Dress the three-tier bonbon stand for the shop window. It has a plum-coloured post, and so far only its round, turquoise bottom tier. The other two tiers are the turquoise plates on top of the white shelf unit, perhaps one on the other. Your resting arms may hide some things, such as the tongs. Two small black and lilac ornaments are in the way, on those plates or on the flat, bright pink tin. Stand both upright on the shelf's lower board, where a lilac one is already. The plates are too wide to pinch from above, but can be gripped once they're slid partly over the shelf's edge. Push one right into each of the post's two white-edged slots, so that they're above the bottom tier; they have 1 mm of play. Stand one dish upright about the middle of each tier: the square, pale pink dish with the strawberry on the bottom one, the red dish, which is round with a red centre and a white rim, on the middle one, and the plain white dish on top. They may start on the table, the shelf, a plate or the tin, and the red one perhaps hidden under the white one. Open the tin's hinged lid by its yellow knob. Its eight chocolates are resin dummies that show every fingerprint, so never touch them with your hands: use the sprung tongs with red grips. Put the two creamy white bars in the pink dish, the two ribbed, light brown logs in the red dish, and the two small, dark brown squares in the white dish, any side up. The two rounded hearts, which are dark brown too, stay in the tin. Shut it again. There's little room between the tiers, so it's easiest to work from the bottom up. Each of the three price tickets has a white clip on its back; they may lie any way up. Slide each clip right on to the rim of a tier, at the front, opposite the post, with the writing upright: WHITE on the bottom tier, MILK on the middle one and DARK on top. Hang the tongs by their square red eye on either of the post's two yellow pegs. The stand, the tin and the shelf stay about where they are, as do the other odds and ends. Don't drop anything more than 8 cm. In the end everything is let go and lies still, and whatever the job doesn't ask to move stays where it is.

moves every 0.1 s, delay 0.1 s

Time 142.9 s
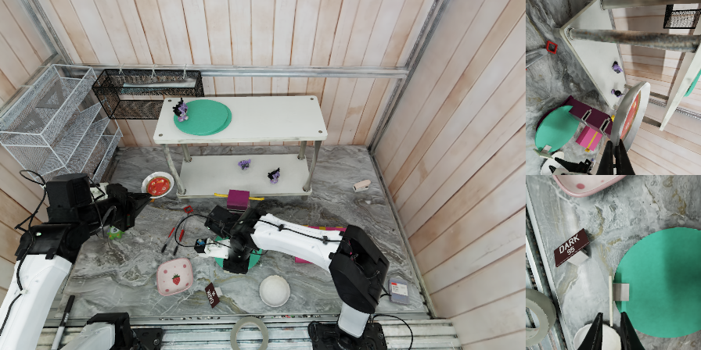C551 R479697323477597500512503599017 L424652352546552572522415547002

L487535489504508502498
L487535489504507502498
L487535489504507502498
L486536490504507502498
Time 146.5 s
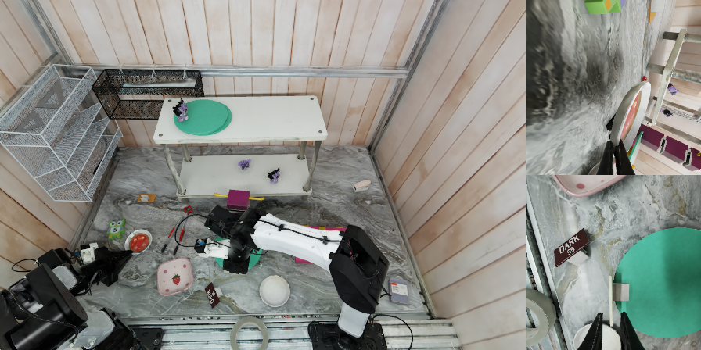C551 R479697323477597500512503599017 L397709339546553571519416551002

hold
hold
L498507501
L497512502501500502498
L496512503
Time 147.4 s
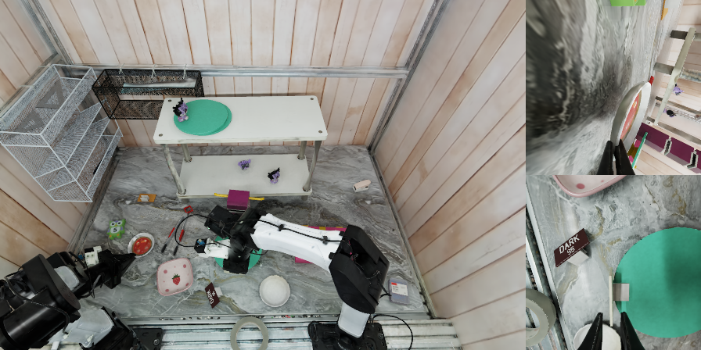C551 R479697323477597500512503599017 L398714338547554570518416552002

L497507502502500502498
L498507501501500502498
L499508501500500501498
L498505501
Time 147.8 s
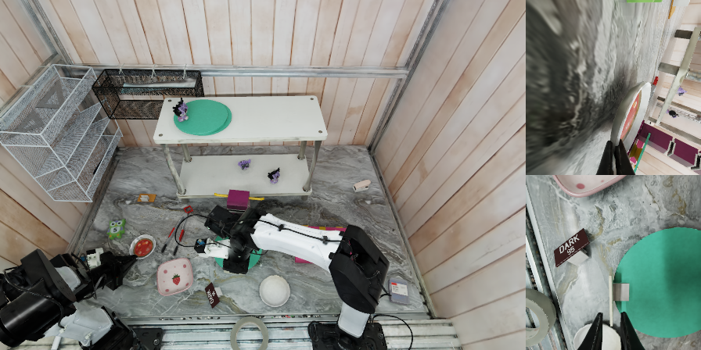C551 R479697323477597500512503599017 L398717338547554570518417552002

L497503502
L497501502
L497501502501500502515
L497501502501499502515
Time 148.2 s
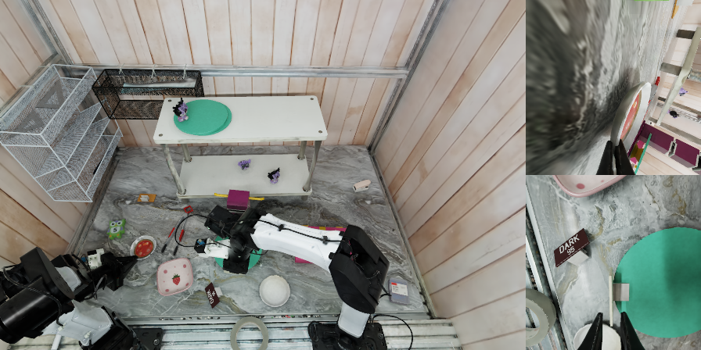C551 R479697323477597500512503599017 L398718338547554570518417552005

L497501502501499502512
L498501502
L498500501
hold
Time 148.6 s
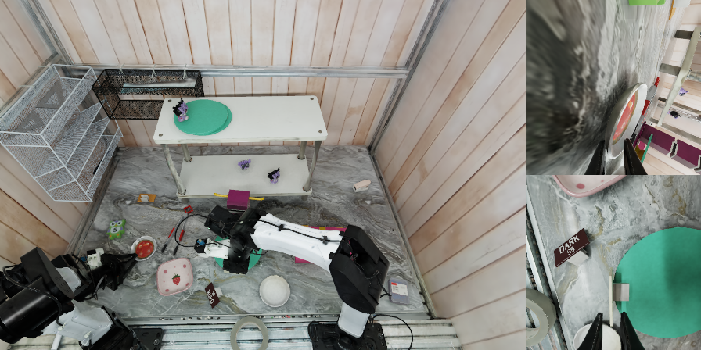C551 R479697323477597500512503599017 L397717338546553571519416551016

hold
hold
hold
hold
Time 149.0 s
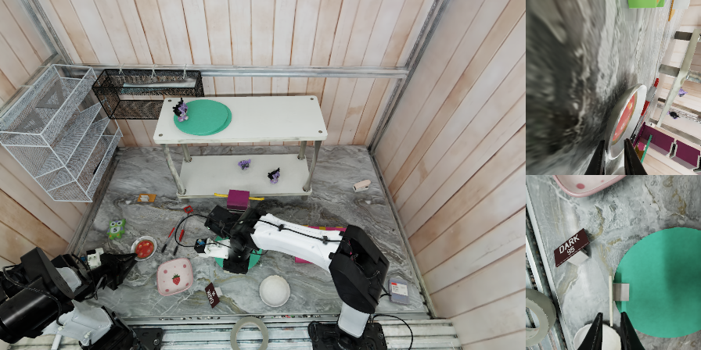C551 R479697323477597500512503599017 L397717338546553571518416551016

R508495502500504500500 L501499494499501499500
R515491504501508500500 L502496489498502498500
R525486506502513501500 L499491485498502499500
R532479508503517503500 L495485485
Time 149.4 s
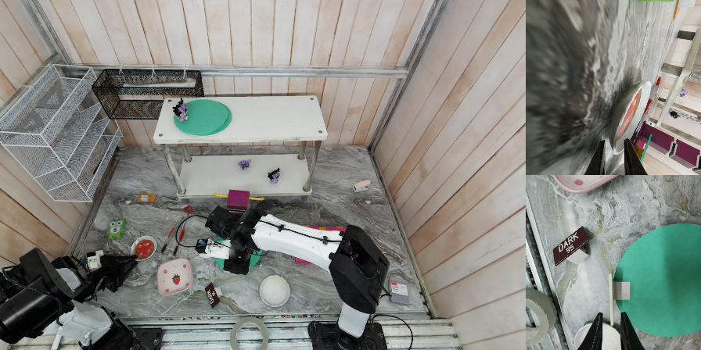C551 R481698323479598500516503599017 L398718335547555570516417554016

R538473512504520504500 L495479490501503503540
R541472513505522505500 L499477493500503504540
R532479510504518504500 L503481495500504503531
R534483509503518503500 L504476499499503507511
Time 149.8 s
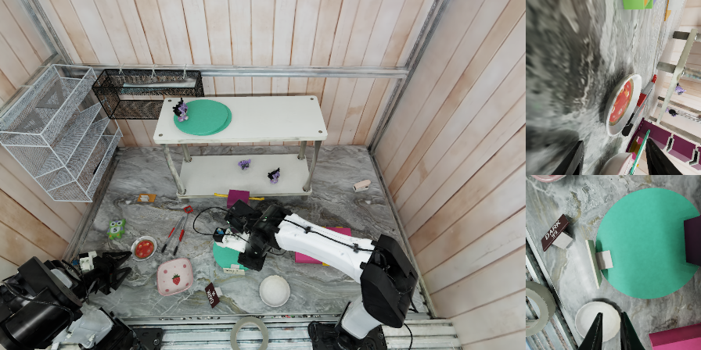C551 R493691326475597509535500594017 L396712334545555570520417552060

R536484510504519504500 L504471503499504511506
R530487507503516503500 L502474504499503510500
R531485509504516503500 L501470508500502512500
R529485510504516504500 L501469510500502512500
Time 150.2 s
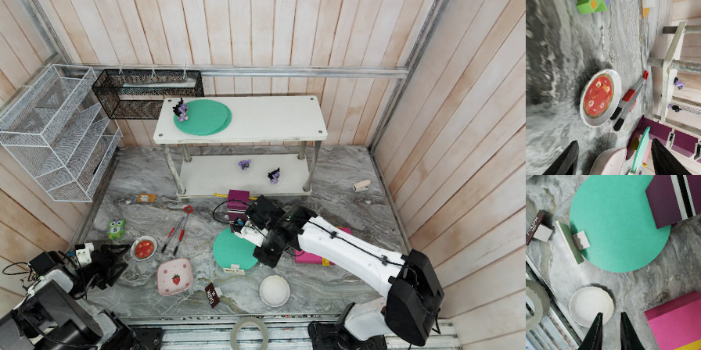C551 R502687329475595516549499587017 L396703335541558570532419549065

R529489508503515503500 L502469511501502512500
R530489510503516503500 L500464515503502515500
R528488511504516503500 L501464516503501515500
R527490511503516503500 L502464516503502516500
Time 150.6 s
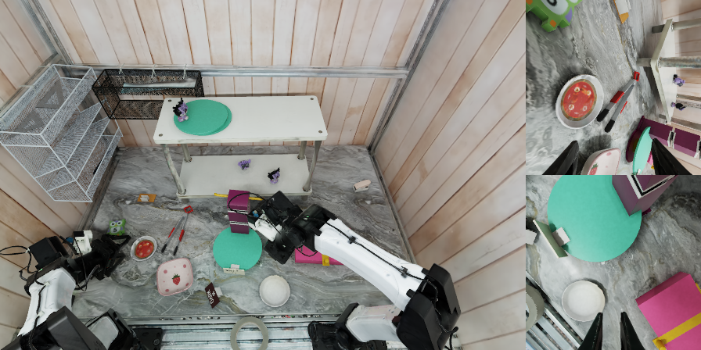C551 R511685332475594522562498579017 L399694339536561570546423543065

R528489511503517503500 L501460518505501517500
R527489512504517504500 L501459519505501517500
R527490512504517503500 L502459519506501517500
R527490513504517503500 L503458519506501517500
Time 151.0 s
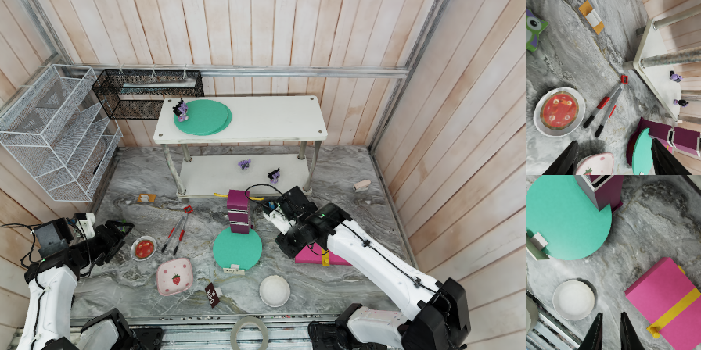C551 R519683336477593528574498567017 L402682345531562572560429535065

R526489514504517503500 L504457519507500517500
R525490514504517503500 L504457519507500517500
R525489514504517503500 L504456520508500517500
R526489514504517503500 L504455520509500517500
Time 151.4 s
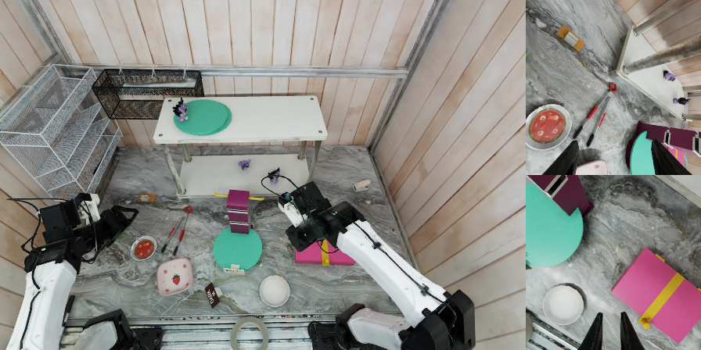C551 R526681340480592533584498554017 L406671351526561575573437527065

R525488514504517503500 L504457520508500517500
R525487514505516503500 L505458521508500517500
R524486515506516503500 L506457522509500517500
R523484515506515503500 L507458521509501517500
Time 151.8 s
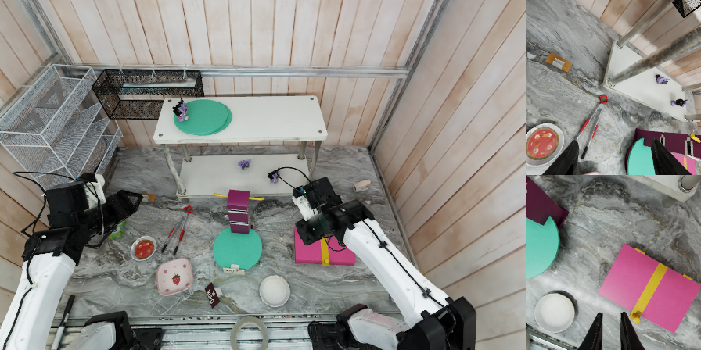C551 R534680344485592536592499539017 L411659357522559578582445519065

R520484514506513503500 L507457521510501518500
R516484513506510503500 L508456522510501518500
R513483512507509502500 L508456522510501518500
R507484511507506502500 L509456524510501518500
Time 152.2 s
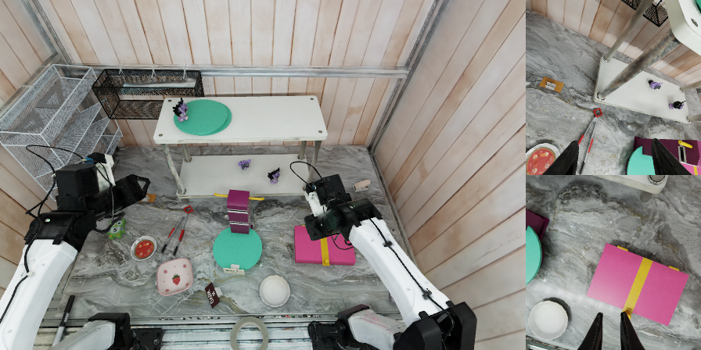C551 R540680346489592538596500529017 L417648364518556581589456510065

R504484509507504502500 L509457524511501518500
R502484509507503502500 L510458525511502518500
R502484509507503502500 L511459526512502518500
R502484508507502502500 L512458527512502517500
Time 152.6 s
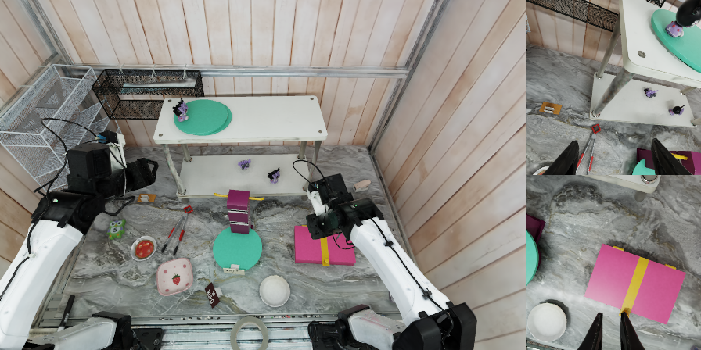C551 R540680346489592538596500528017 L423638371515552584595469502065

R502484508507502502500 L514457528513502517500
R501486508506502501500 L508465521511500513500
R500490506504501501500 L508467524511500513500
R500496504 L510467528512501513500
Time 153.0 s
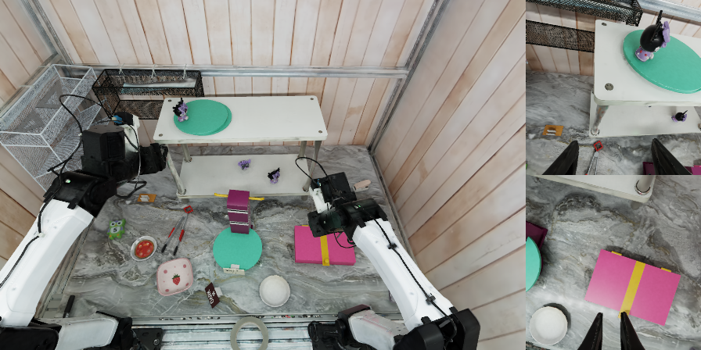C551 R541676348488589543597500526017 L429631378513548587598481496065

L516462535514503513500
L511468526513502510500
L510473526512501509500
L509475525511501508500
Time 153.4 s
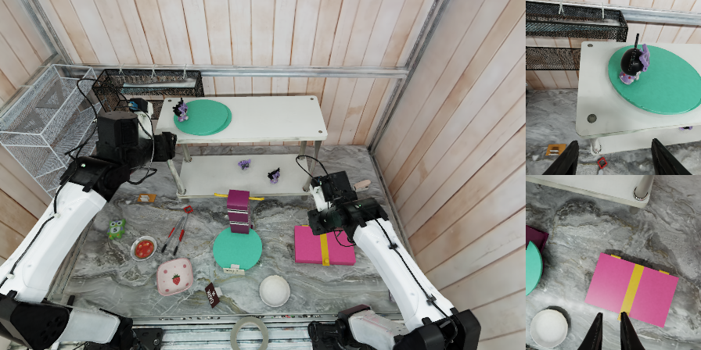C551 R541676348488589544597500526017 L434628386512545589599491491065

L511475528511501507500
L510478526510501506500
L507480520509501505500
L505480517509500504500
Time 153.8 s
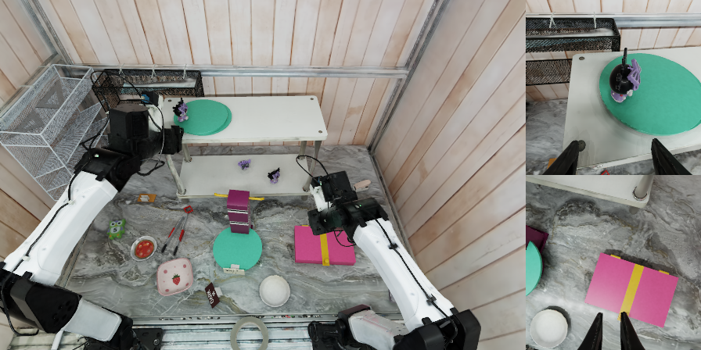C551 R541676348488589544597500526017 L437627393512543589599497488065

L504480514509500503500
L505482514508499502500
L505483513507499502500
L504484514507499502500
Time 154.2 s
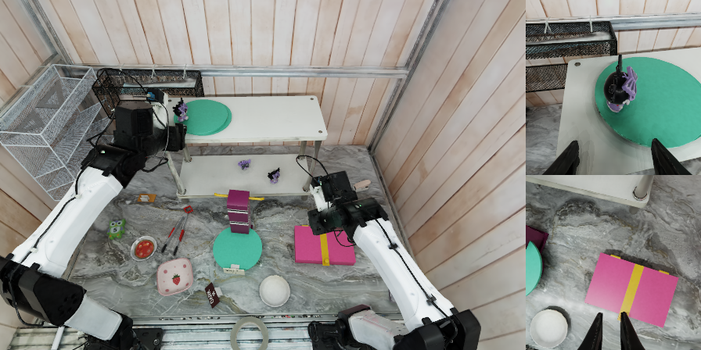C551 R541676348488589544597500526017 L439627396513542590599499487065

L503485513507499502500
L502484511507499501500
L501482509507499501500
L501481507507499501500
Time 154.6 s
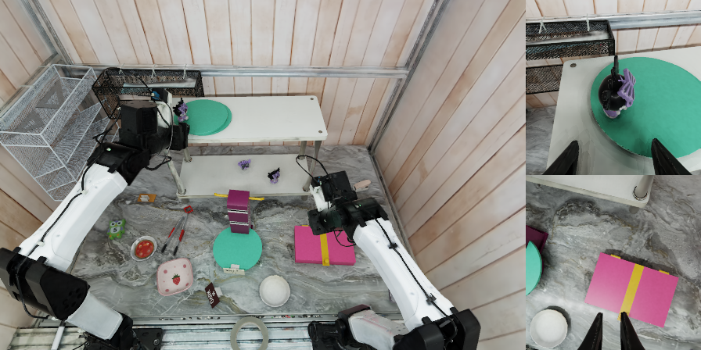C551 R541676348489589544597500526017 L440629398513543590599500486065

L501480506507499501500
L500481506507499501500
L500482506507499501500
L500485505506499501500
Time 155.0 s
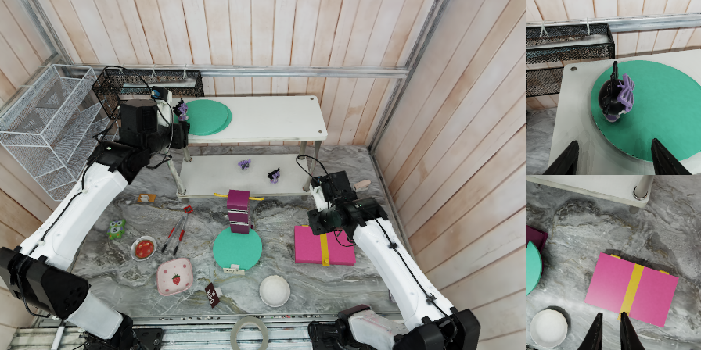C551 R541676348489589544597500526017 L440626399512540591599500486065

L500490503504499500500
L500495502
hold
hold
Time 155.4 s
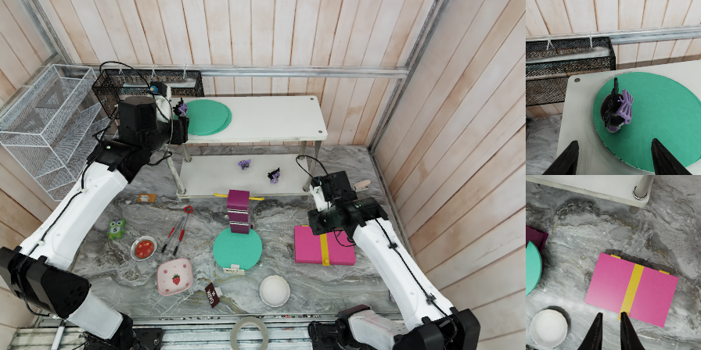C551 R541676348489589544597500526017 L440623400512536592599501487065

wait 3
L502503507
L503505515
L503508520
L502509520
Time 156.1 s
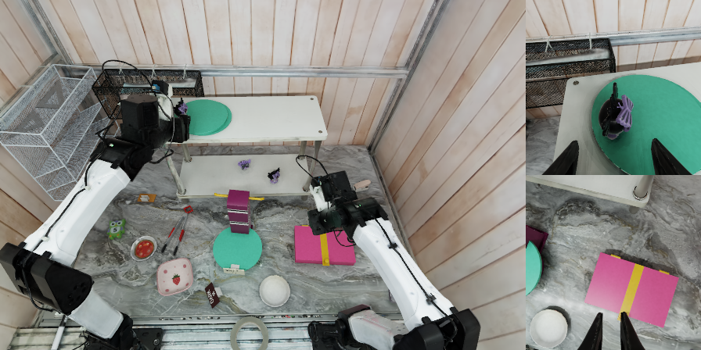C551 R541676348489589544597500526017 L441625403511536592599501487065

L501507516
L501501510
L500498508
L499499508
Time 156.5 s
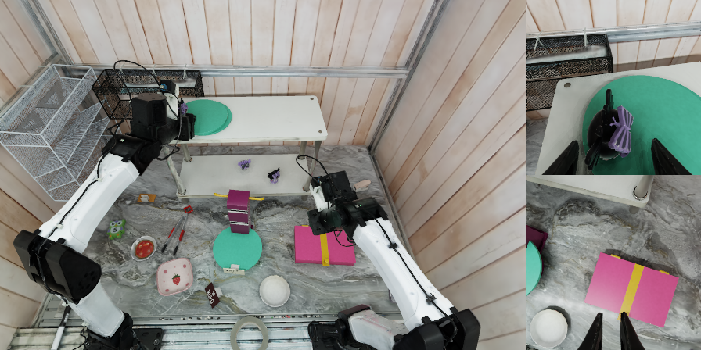C551 R541676348489589544597500526017 L443627407511538592599501487065

L499501509
L498504510499501500500
L498504510
L498503508
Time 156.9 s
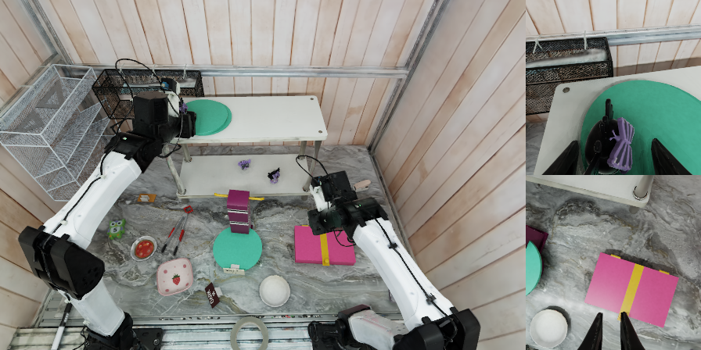C551 R541676348489589544597500526017 L443627410511536592599501488065

L498504504
L498504501
L498504501
L498503500
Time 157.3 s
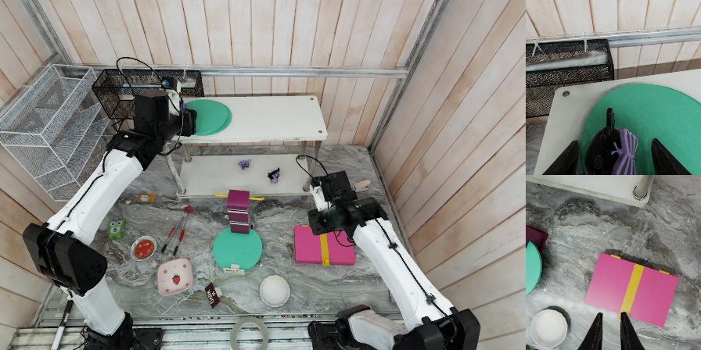C551 R541676348489589544597500526017 L443627411511536592599501488065

L498503500498501500495
L499504500499501500495
L500504500499500500490
L500504499499500500490
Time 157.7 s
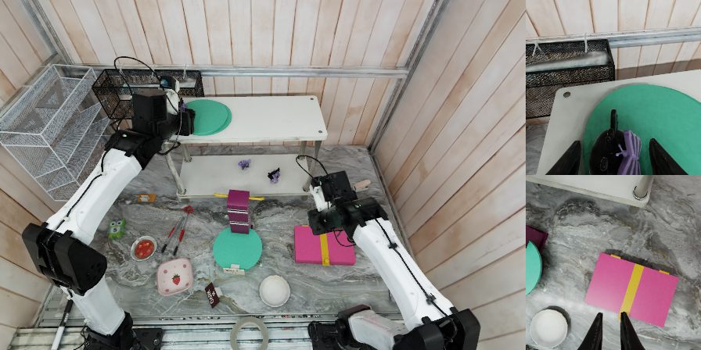C551 R541676348489589544597500526017 L442627411512536592599501487058

L500504499499500500490
L500504500499500500490
L500504499499500500490
L500504500499500500490
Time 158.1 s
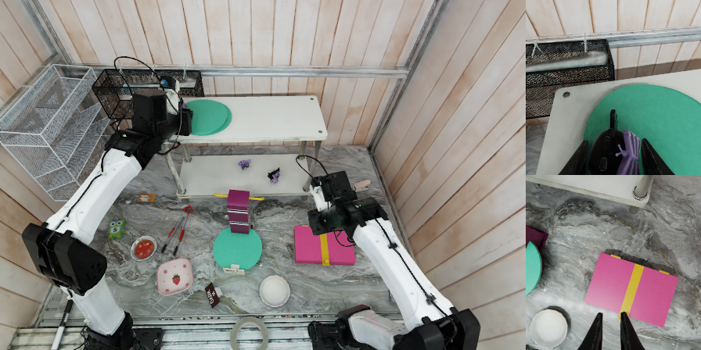C551 R541676348489589544597500526017 L442627411512536592599501487043

L500504500499500500490
L500503500499500500490
L500503500499500500490
L500502500499500500490
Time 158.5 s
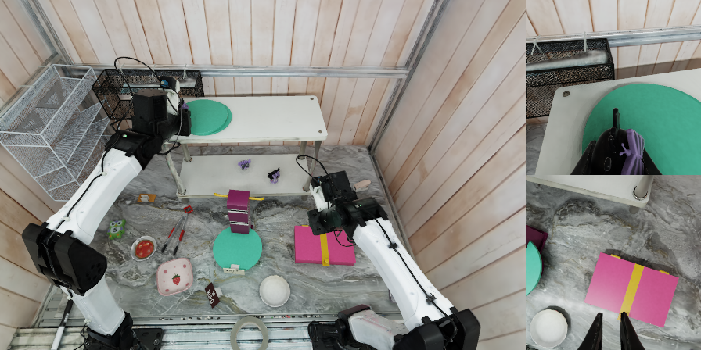C551 R541676348489589544597500526017 L442627411512537592599501487032

L500502500499500500495
L500502500499500500495
L500502500499500500495
L500502500499500500505
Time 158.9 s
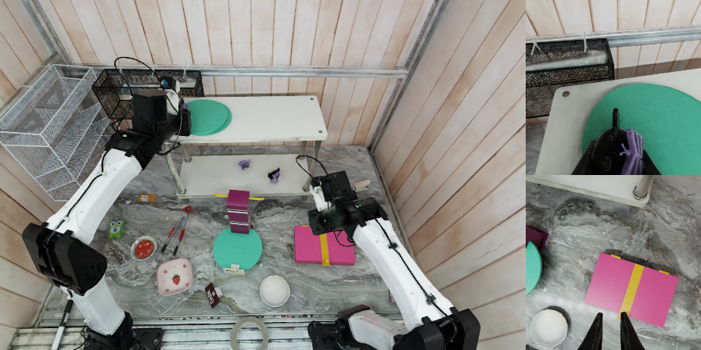C551 R541676348489589544597500526017 L442627411512537592599501486032

L500502500
L500502499
L500502499
L500502500
L500502500
hold
L500502500
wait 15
L500495499499500501500
L499489498498500501500
L499483490
L499476482
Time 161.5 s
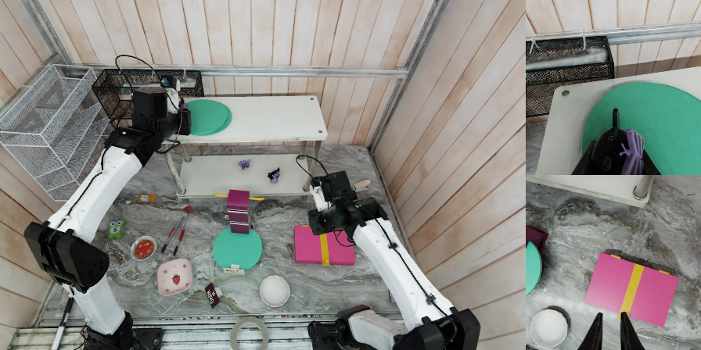C551 R541676348489589544597500526017 L442627411512541590599502486032

L499469470503501499500
L499463459505502499500
L499461458506502498500
L501457454510503497500
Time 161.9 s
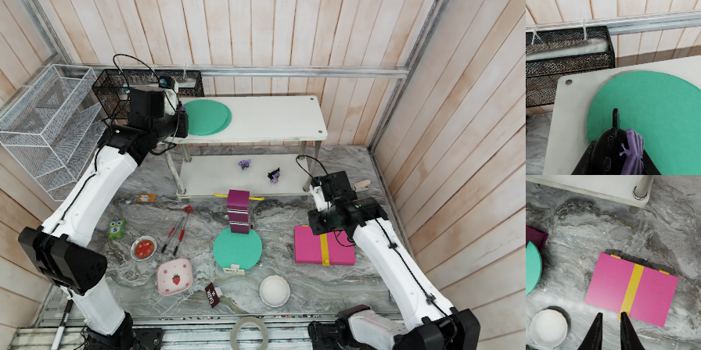C551 R541676348489589544597500526017 L441627403512547588599503485032

L502454454513503496500
L501459459513502495500
L502462462515502495500
L502468464516502494500
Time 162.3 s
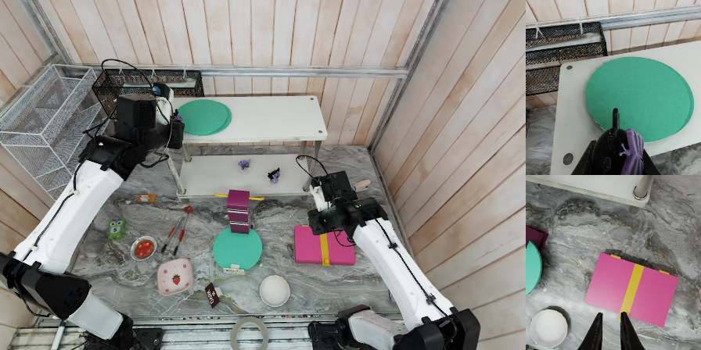C551 R541676348489589544597500526017 L442623391516545588598502481032

L503481468517502493500
L504483474520502492500
L503489484521501491500
L503491492522501491500
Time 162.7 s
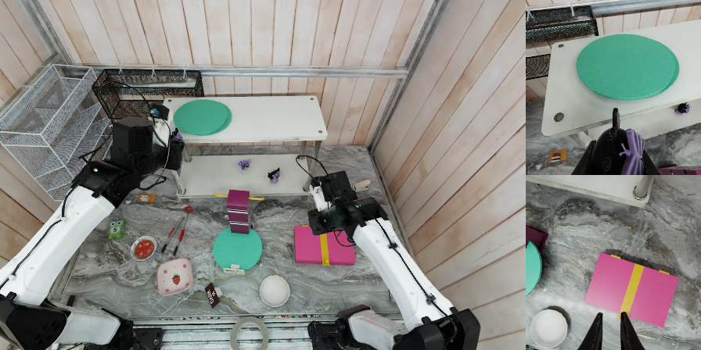C551 R541676348489589544597500526017 L443633381519545587597502478032

L503485497522501491500
L504485501521501491500
L505484503522501491500
L505483503522501491500
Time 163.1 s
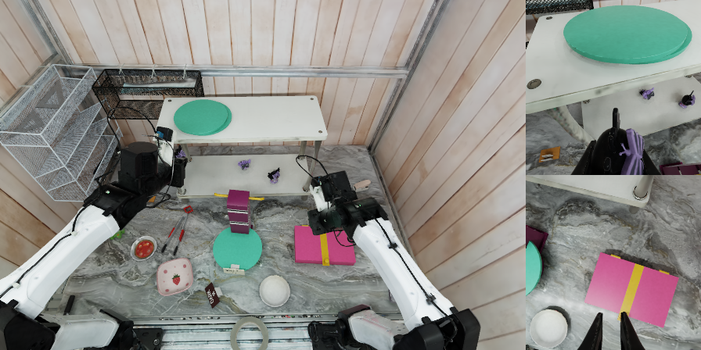C551 R541676348489589544597500526017 L443646380520543588597502478032

L505487506521501492500
L505487509521501491500
L505486510521501491500
L505491513519501492500
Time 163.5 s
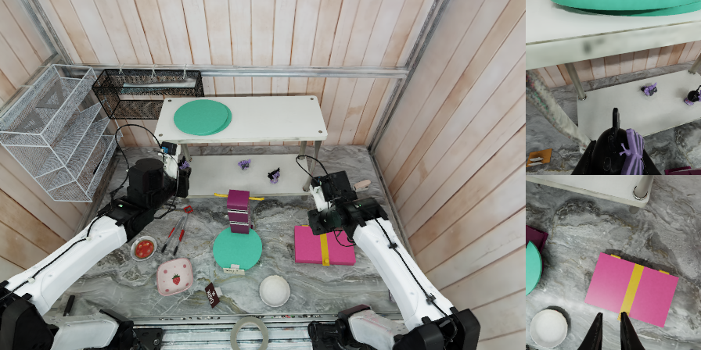C551 R541676348489589544597500526017 L443657380521539590597501477032

L506496517518500493500
L505501519517500493500
L503490515516499494500
L502487516515499494500
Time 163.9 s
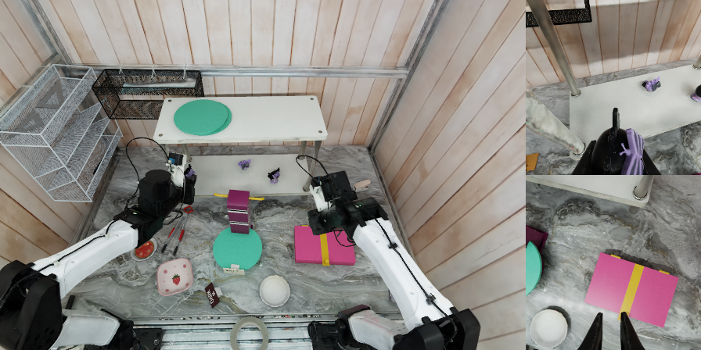C551 R541676348489589544597500526017 L444670384521539589597500477032

L502486519515498494500
L502496523514497494500
L501495517512498495500
L502496519511497496500
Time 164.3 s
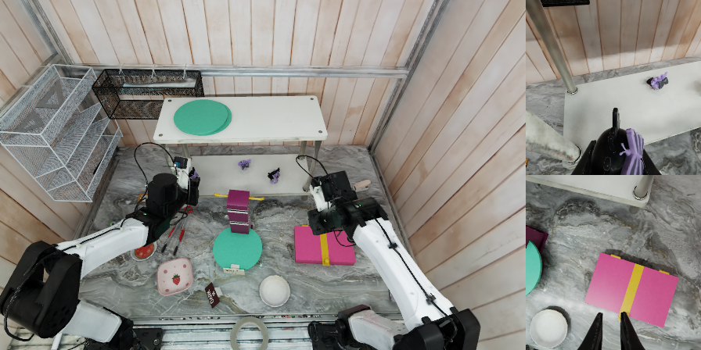C551 R541676348489589544597500526017 L445679388520540589597500478032

L503491523512495495500
L504494528512494495500
L505496531511493496500
L507487531512494496500
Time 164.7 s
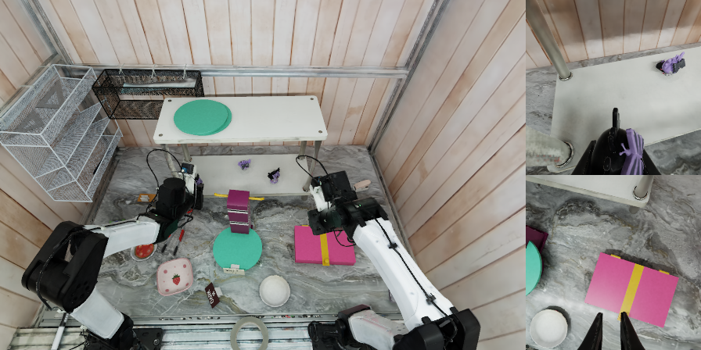C551 R541676348489589544597500526017 L445692392517546587598502480032

L508477531514494496500
L507473528514494495500
L506469522515496495500
L507470518514497495500
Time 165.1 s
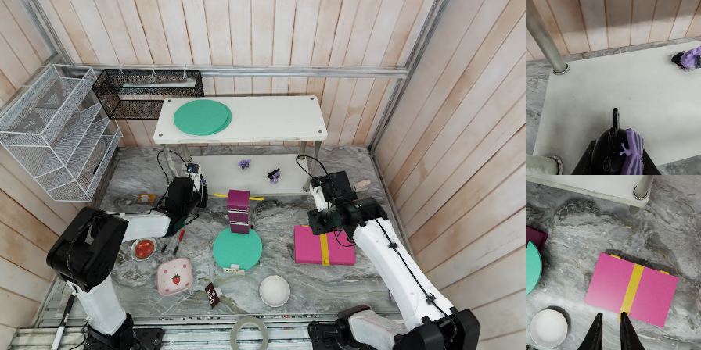C551 R541676348489589544597500526017 L446697398513547588599503484032

L508471517513497496500
L509471518513497496500
L509472517513498496500
L508472516513498495500
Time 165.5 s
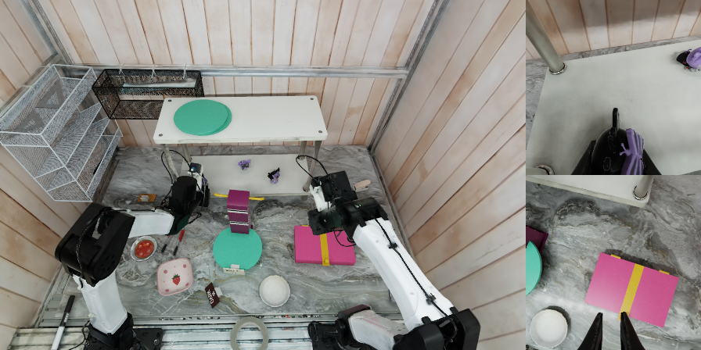C551 R541676348489589544597500526017 L447700400512547587599504485032

L508472516513498495500
L508471517513498495500
L508471516512498496500
L507471513512498496500
